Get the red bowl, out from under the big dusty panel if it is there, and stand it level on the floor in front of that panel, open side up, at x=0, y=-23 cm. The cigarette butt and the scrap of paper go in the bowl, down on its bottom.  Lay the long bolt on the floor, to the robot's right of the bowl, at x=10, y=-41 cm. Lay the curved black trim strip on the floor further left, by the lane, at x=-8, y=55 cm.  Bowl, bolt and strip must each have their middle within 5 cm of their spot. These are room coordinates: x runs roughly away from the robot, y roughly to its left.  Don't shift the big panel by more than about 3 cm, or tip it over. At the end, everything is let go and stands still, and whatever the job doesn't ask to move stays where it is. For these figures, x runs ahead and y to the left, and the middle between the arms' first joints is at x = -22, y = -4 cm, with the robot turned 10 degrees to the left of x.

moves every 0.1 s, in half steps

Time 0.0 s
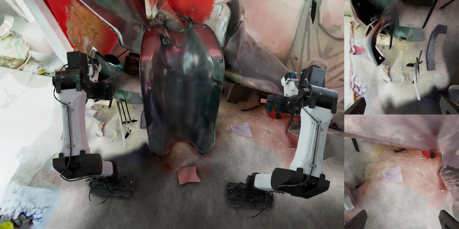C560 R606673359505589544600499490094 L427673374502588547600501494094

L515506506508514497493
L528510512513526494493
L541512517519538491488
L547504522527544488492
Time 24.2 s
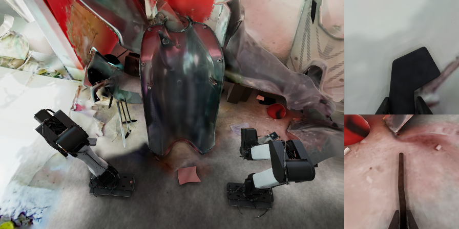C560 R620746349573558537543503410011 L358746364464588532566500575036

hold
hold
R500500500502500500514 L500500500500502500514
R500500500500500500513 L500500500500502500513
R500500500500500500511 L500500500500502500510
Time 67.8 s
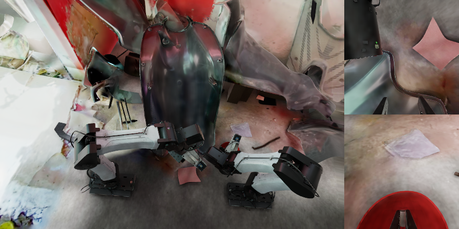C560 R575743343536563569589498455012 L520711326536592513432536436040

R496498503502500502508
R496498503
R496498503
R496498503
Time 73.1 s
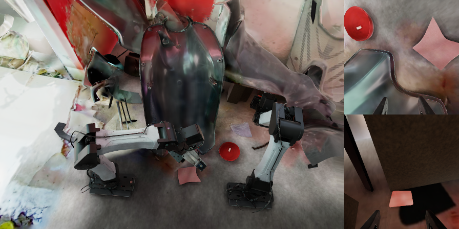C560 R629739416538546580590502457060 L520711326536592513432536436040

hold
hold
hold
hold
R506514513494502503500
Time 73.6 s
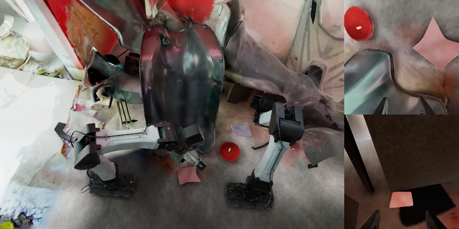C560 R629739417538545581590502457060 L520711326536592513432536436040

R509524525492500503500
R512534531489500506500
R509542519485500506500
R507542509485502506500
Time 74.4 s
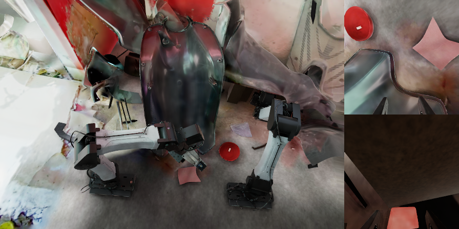C560 R632744424537549579590502456060 L520711326536592513432536436040

R499534496492500503500
R499530496494500503500
R499522496494500503500
R499514496
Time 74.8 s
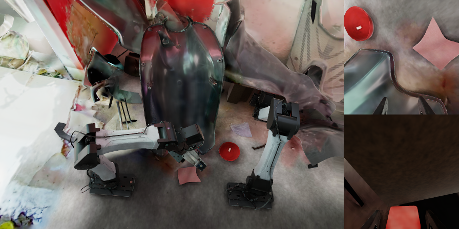C560 R632747425537550578590502456060 L520711326536592513432536436040

R499514494
R499514492494502503500
R499514492494502503500
R499514492
R499514494
R499514494
R497514494
R497514492
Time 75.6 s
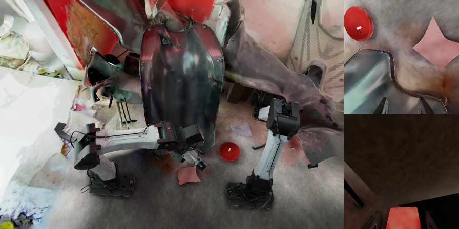C560 R632747425537550578590502456060 L520711326536592513432536436040

R497514492
R497514494
R497514492
R497514494
R497512494
R497512494
R497512494
R497512494
R497512494496500503475
R497512494496500503475
R497512494496498503487
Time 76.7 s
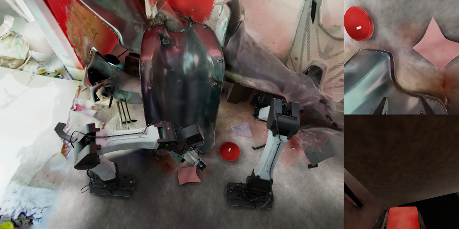C560 R632747425538550578589502455040 L520711326536592513432536436040

R497512494
R497512494
R497512494
R493510477498494500506
R489508459502490498500
R482508444504482497500
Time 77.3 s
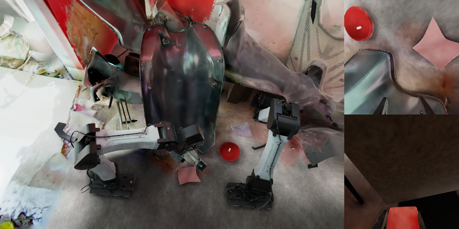C560 R632747423536548580590503457040 L520711326536592513432536436040

R481506434503476496500
R481504436503472496500
R479504436503468496500
R475506437501464496500
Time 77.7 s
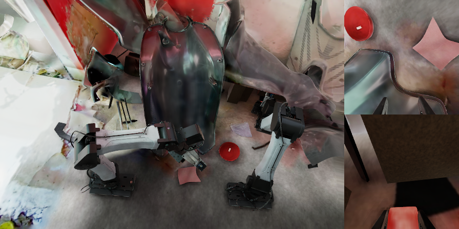C560 R630746414527543586594505468040 L520711326536592513432536436040

R475506437499460494500
R473506435497458494500
R471506435495454495500
R469508434493452495500
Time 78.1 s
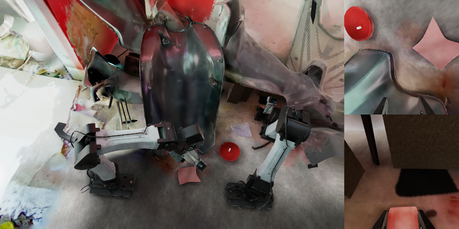C560 R629746406512541590599506484040 L520711326536592513432536436040

R467510434493450495500
R469510450493462495500
R468510454495462495500
R468510456493464495500
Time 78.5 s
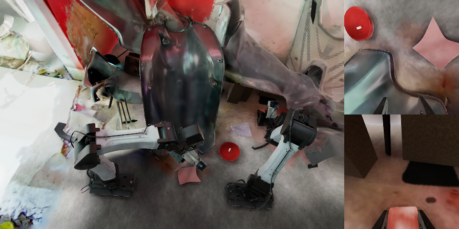C560 R628746400497541591600504501040 L520711326536592513432536436040

R467510452494464497500
R472508459494472497500
R473508467494480497500
R476510475494486497500
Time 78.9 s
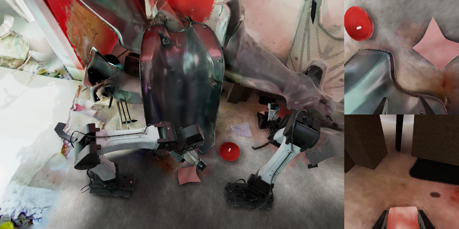C560 R627746397488541590599503511040 L520711326536592513432536436040

R479508479496490499517
R481508480496492499517
R483508482494494501511
R494504489
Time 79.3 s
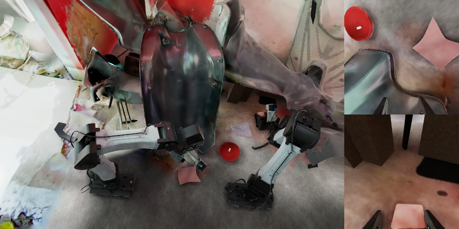C560 R624747395485542590599502516056 L520711326536592513432536436040

R499504492
R499504494
R499494496
R501484496
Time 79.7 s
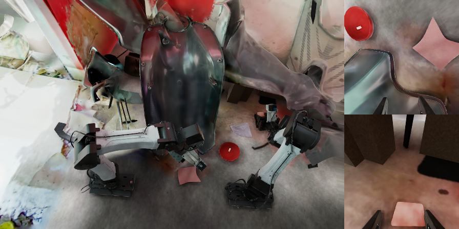C560 R624747395484543589599502516056 L520711326536592513432536436040

R502478498
R502476500
R505478505
R507478507506502497500
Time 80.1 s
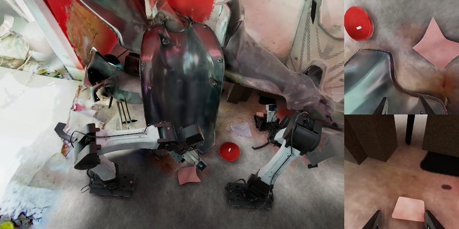C560 R623746393483547587598506516056 L520711326536592513432536436040

R510478511507502495500
R510478511509502495500
R510478511509502495500
R510478511509502495500
R510478511507502495500
R510478511507502495500
R510480511507502495500
